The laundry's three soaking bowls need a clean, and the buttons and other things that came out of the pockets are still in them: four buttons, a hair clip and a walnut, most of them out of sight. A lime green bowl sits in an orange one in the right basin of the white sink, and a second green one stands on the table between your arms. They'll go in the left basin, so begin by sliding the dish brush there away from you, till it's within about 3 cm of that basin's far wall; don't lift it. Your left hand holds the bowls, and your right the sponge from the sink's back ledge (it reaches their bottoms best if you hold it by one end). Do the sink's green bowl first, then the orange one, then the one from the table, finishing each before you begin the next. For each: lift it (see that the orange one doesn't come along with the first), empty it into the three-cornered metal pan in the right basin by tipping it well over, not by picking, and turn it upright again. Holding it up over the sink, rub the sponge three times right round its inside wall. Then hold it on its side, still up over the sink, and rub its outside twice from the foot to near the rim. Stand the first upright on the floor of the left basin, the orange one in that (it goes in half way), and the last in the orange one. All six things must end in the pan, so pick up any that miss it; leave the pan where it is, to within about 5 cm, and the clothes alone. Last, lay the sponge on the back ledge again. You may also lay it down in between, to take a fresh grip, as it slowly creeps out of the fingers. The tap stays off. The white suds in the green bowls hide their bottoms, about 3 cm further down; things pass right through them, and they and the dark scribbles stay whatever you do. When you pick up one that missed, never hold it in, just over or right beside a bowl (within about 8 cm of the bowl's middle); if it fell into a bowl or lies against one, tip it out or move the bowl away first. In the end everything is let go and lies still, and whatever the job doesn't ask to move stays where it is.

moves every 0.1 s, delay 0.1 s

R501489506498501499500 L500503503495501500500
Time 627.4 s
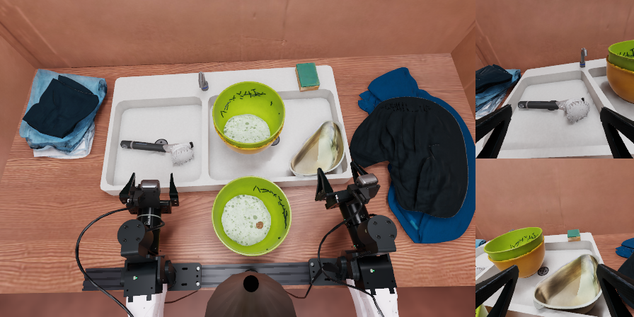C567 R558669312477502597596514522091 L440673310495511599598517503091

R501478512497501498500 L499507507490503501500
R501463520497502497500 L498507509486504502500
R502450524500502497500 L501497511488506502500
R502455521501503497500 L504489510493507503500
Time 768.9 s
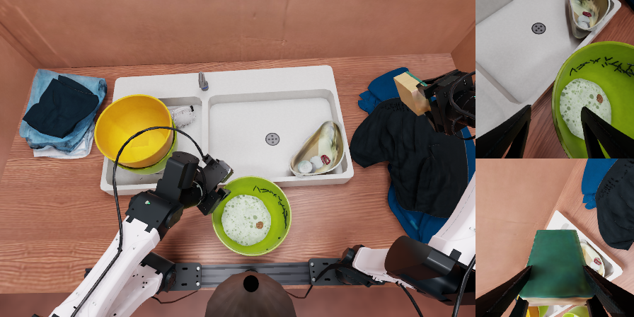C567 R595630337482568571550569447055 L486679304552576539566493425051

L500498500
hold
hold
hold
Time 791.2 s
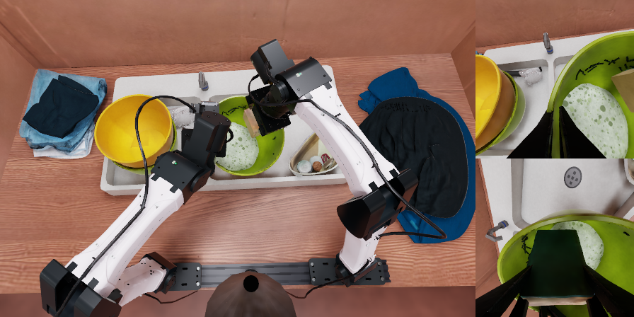C567 R510660340471594520537530412055 L476658337495563578599513496005

R516508473488501493490 L496498502
R508508470487500495490 L497498502
R497508466484500501490 L498498502
R487508460482499505490 L498498502
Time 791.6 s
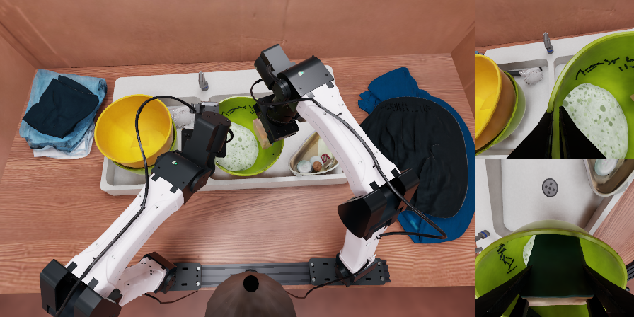C567 R514662333478597509538518409055 L476658336494563578599513497005

R486507465483499507490 L499498502
R476507465483498512490 L499498502
R468505468484497516490 L500498502
R471504471486498515490 L501499502
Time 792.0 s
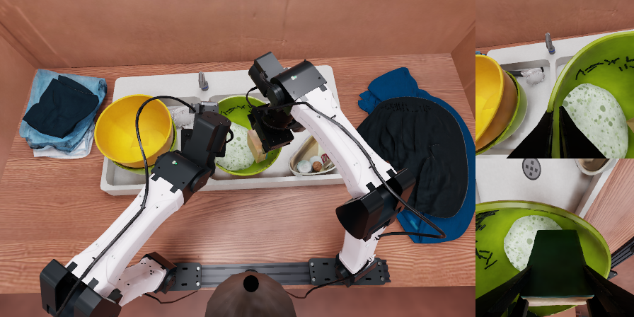C567 R509664326472596498539509409055 L475658337493562578599514498005

R465501481490498518490 L501499501
R461499492494498520490 L502499501
R468498493495498517490 L502499501
R470498498498499516490 L502500501
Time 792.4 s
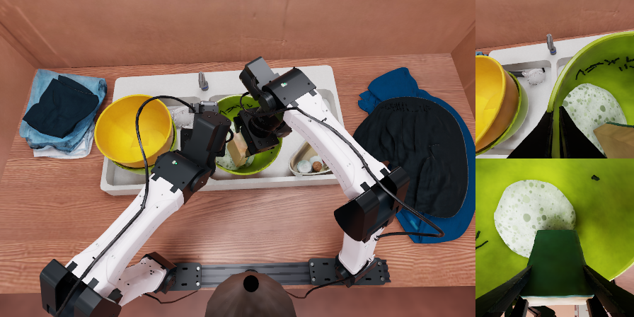C567 R497664325456589494540514409055 L475657337492562578599515498005

R469498507502500515490 L502501500
R476499505502500512490 L502501500
R489497510504501508490
R498496520508502505490
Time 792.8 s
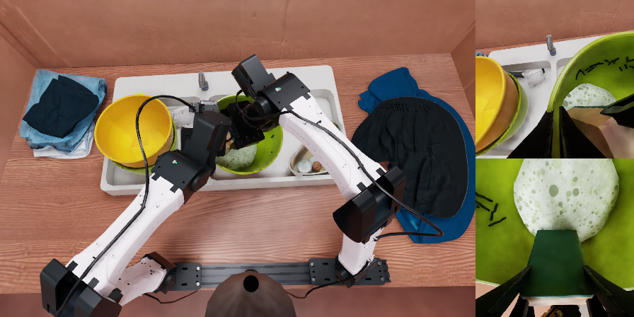C567 R488662330443582502537528411055 L475657337492561579599515499005

R501494521509502504490 L502501499
R511492525511503499490 L504502499
R519489533515506496490 L504504497499503499496
R521488535516506495490 L505504497498503499496
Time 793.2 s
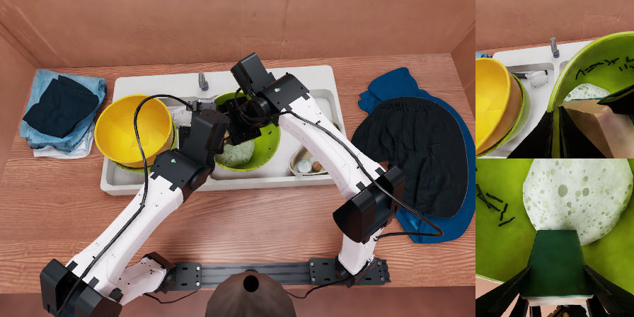C567 R486661334440580507535534413055 L474656338490560579599515501005

R534488540517508489490 L504505496498503500496
R548488545519511484490 L504506495497503500496
R549489546518512484490 L503507494497503500496
R553497533512511481490 L503505496
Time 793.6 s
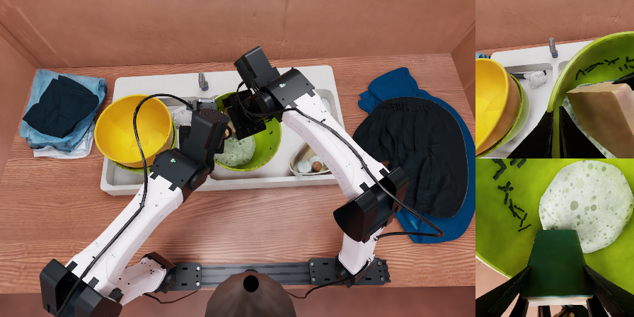C567 R492658340447583518535541416055 L475656338492561579599514499005

R546503513505507481490 L500502498
R545505509503506482490 L497502499
R541506506500505485490 L493501500501497502496
R535505503499504488490 L493500500501497502496
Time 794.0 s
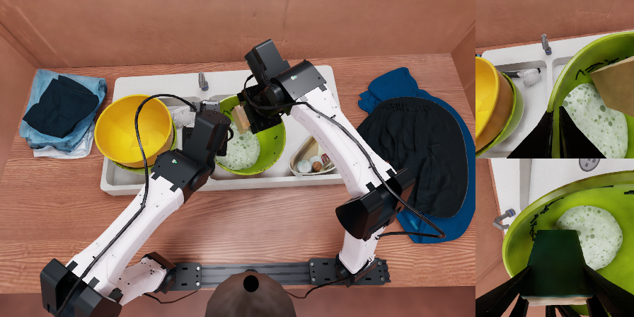C567 R503659342462590524536538415055 L477658337496563578599512495005

R528503500498503491490 L493498501502497502496
R523504499498502492490 L494497501502497502496
R521503499498502494490 L495497501502498501496
R519503499498502494490 L496496501
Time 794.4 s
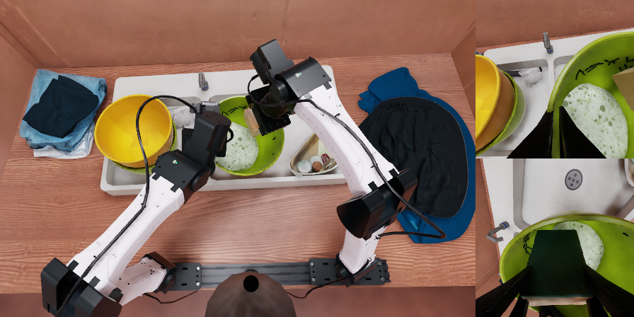C567 R509660341471593522537532413055 L476658337494563578599513497005

R519503498498502495490 L498497501
R518503498498501495490 L499497500
R518503498497501495490
R517502498498501496490
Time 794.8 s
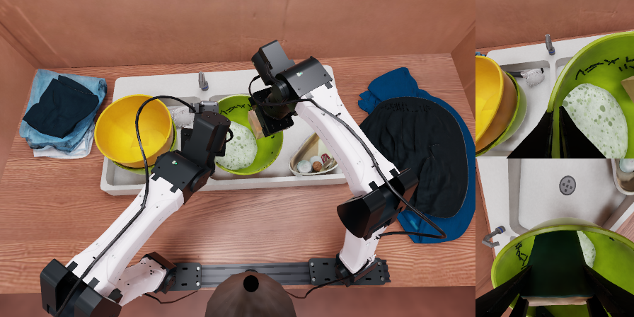C567 R511661340474595520537529412055 L475658337493562579599514498005

R513501501
R511500502
R511500501
R510500501
R510500501
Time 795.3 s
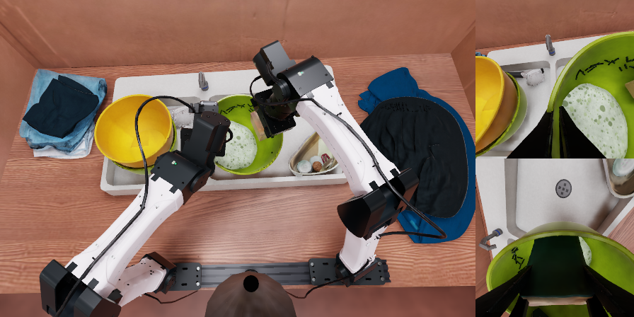C567 R513661339476595519537527411055 L475658337493561579599514498005

R509500501
R508500500
R506500500
R505500500
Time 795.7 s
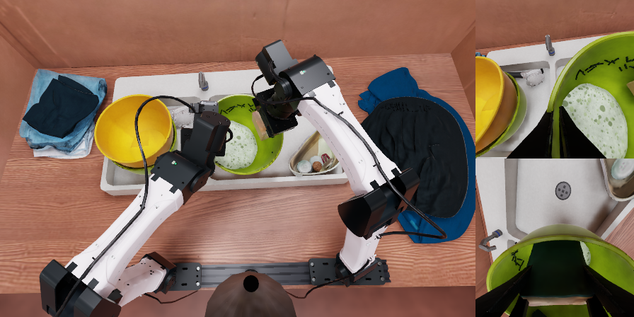C567 R514661340476595518538527411055 L476658337494561579599513498005

R505500500
R504500500
R504500500
R504500500
R503500500
R503500500
R503500500
R503500500
R502500501
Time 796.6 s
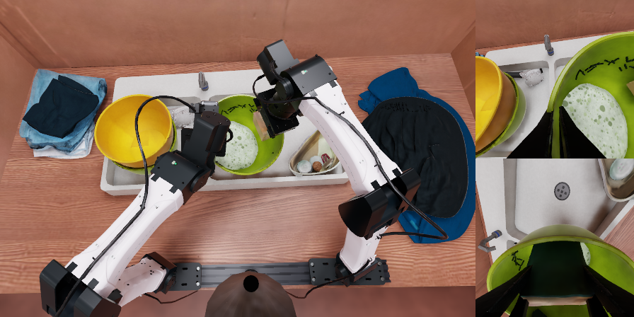C567 R514661339476595518538526411055 L476658337494562579599513497005

hold
hold
R501504486494500498490
R500507471487500497490
R499507468486500498490 L498500501
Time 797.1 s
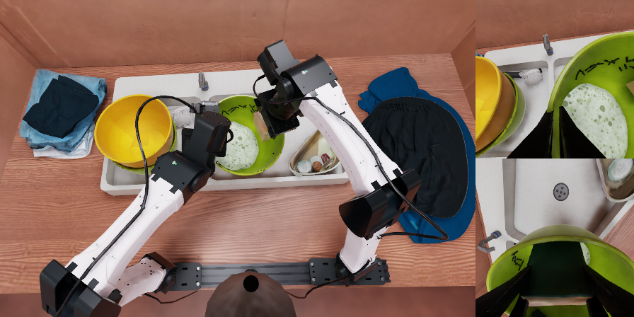C567 R515662338477596516538524411055 L477658336496562578599513495005

R486507463484499503490 L492498503501496501496
R475507456480498508490 L488496504502493501496
R475507457481498508490 L488496505503493502496
R463506462482497514490 L491496505503494501496
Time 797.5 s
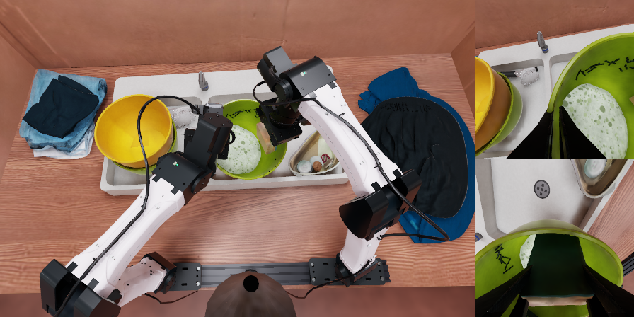C567 R516663331479598505538513409055 L478659336497563577599514493005

R453504462482497519490 L495497503502496500496
R453503462482496519490 L496497503502496499496
R442499465483495524490 L499497504502497497496
R432496470485494529490 L502497504502498496496
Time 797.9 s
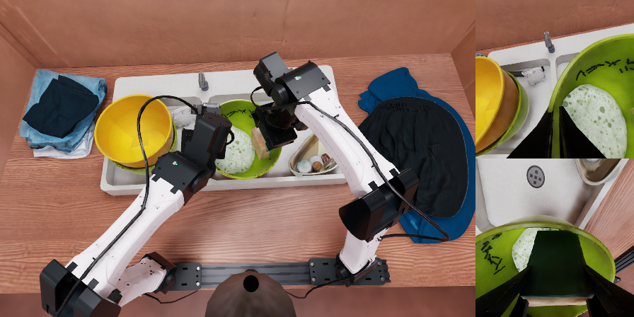C567 R513665329475597502538512408055 L476659336493563577598518495005

R442496477488496525490 L504501500
R444493485493496524490 L511503497497505498496
R442490495498496525490 L513505496496507498496
R450489494498496522490 L513505496496508499496
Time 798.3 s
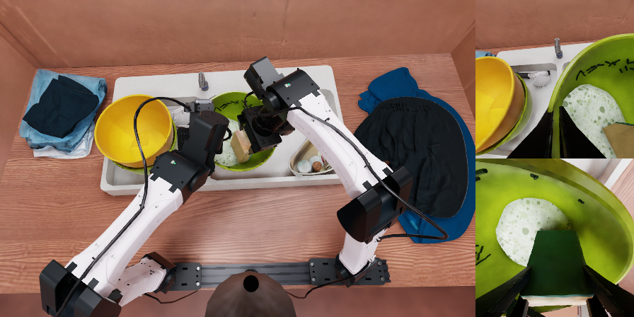C567 R499666329456590500538519409055 L472656338488559580599515505005

R462486499501496517490 L513505497496508499496
R469483509505497515490 L511504497497507500496
R472483508505497514490 L507502498498505501496
R483483512507498508490 L505501499499503501496
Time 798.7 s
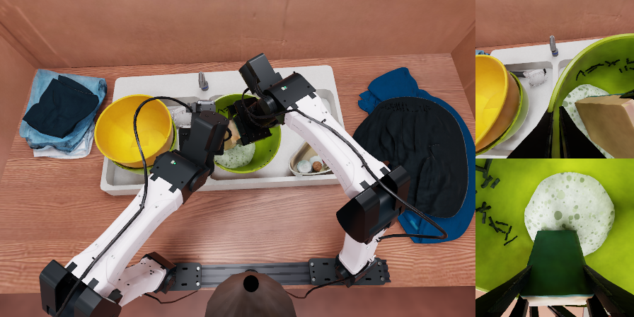C567 R492664336446584510534533412055 L474657337492561579599513501005

R491481517510500504490 L503500499
R492481516509500504490 L502500500
R501479519510500500490
R509479520510501496490
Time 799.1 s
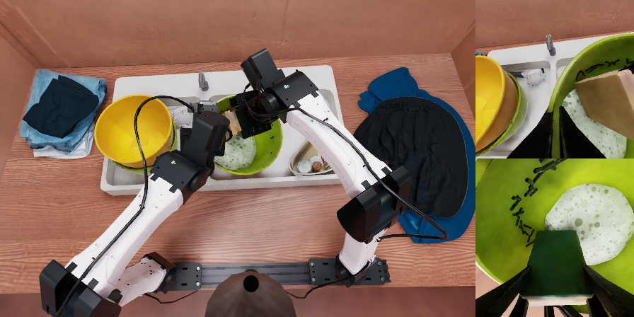C567 R494663341448583518532539414055 L475657337493561579599513498005

R508481519510500496490
R515489513507501492490
R524496508504503488490 L499503499
R522497509503503490490 L499504499
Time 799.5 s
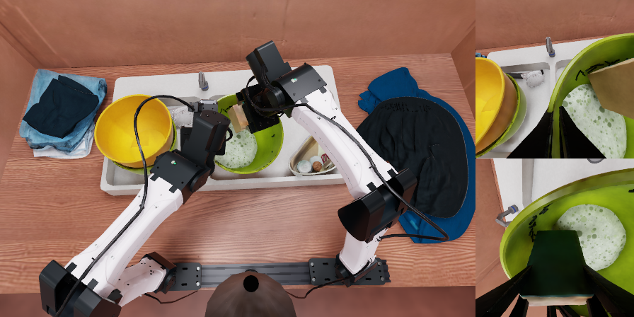C567 R502659344458587525534541415055 L476657337494561579599513498005

R521498502500502490490 L498504499
R524500494496502490490 L497504499
R523501495495503491490 L494503500
R518504486491503492490 L489501502500496503496
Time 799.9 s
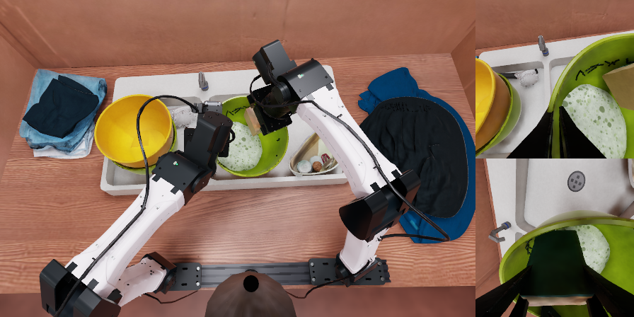C567 R510660341470593523538533414055 L479657336499562578599510493005

R515507476488503493490 L485499503501494504496
R505505480490502497490 L490500502501496502496
R493505472486501501490 L494499502501497501496
R485506460481500504490 L493498502502497501496
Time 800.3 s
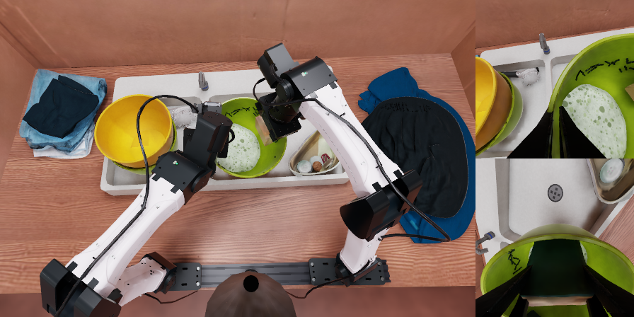C567 R516662336479597514539522411055 L478658336498563577599512493005

R482506462482499505490 L491496503503495502496
R471505463483498510490 L491495503503495501496
R461506460482497515490 L494496502502497500496
R460505460482497515490 L497497502502498499496
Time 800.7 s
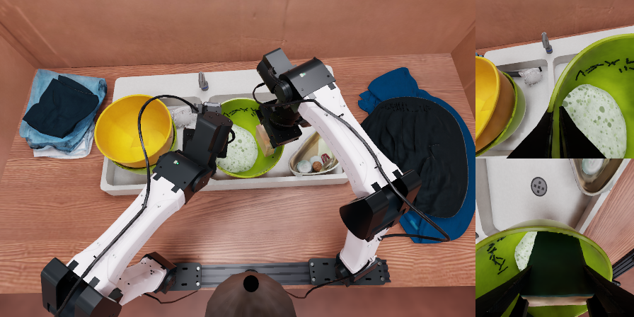C567 R516664330478597505538513409055 L477659336494563577599515494005

R462492469486498515490 L498495502502497497496
R463478478490499515490 L499493503503497496496
R462464482496499516490 L500493503503497496496
R464458486501500514490 L501495501502499497496
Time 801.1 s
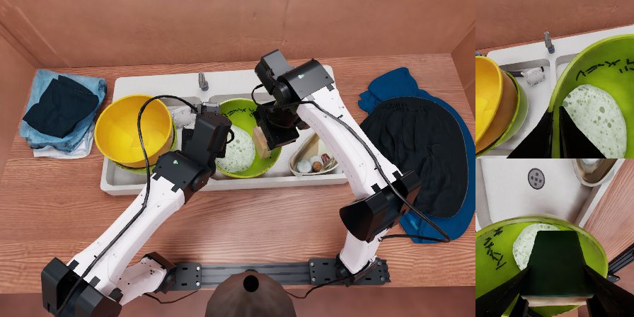C567 R513661328474596503538513408055 L475658337492562578599516498005

R472458486508501512490 L507500497498504498496
R476454484513502511490 L512502495497507498496
R481449481518503511490 L515503495497509498496
R484446480520503512490 L515503495497509498496
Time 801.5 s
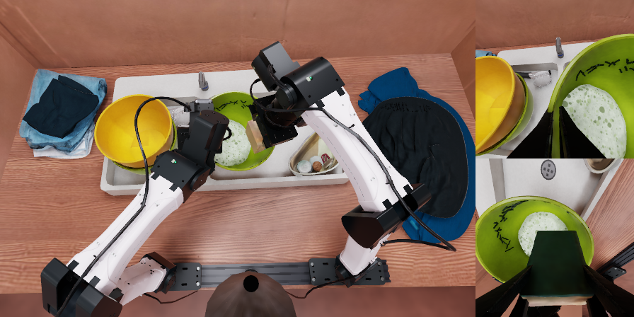C567 R510649327469594516535527410055 L472657338487559580599515505005

R485450481519503510490 L515502495497509499496
R485456483518503509490 L513502496498508500496
R483473488510502507490 L511502498499506501496
R484473490510501507490 L511498498502507503496
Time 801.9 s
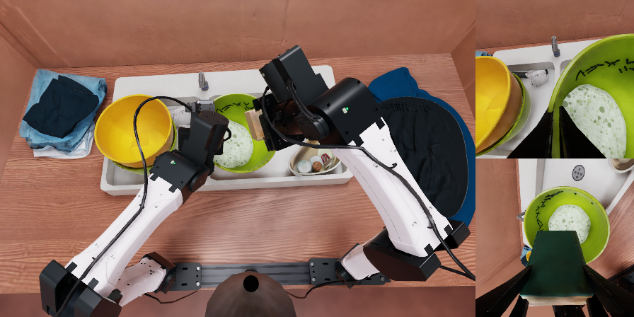C567 R510632324465584542528552419055 L473657338490560579599515502005

R483467492511501507490 L512496498505508506496
R481469491509499508490 L510497498505507506496
R482462495509498509490 L508500496507507511496
R482458501509498510490 L508501495509508515496
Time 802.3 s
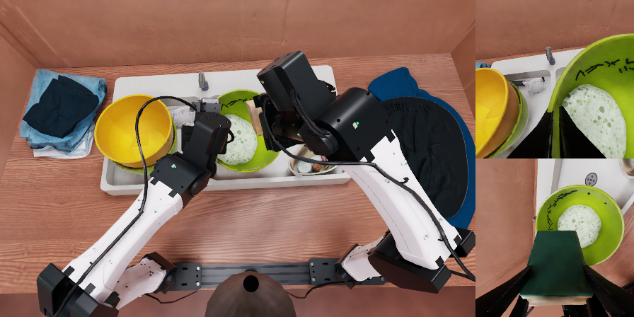C567 R510624324468578554524562425055 L477653338494554584599516497005

R479464512506497511490 L510500494511510519496
R476480523500495511490 L509498493512510521496
R475497533496493510490 L508499492513510522496
R475504533495491511490 L508502492511509522496
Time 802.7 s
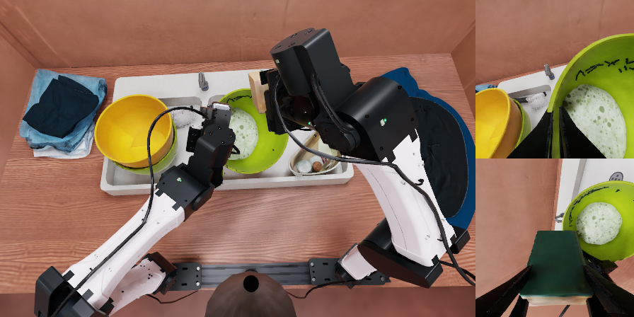C567 R512612331466568565515572432055 L481648338497538593596528492005

R472504522496488511490 L505506493507507521496
R471501515497486512490 L505507493506507520496
R471500512497486512490 L506507494506506517496
R472501511497486512490 L507507493505506515496
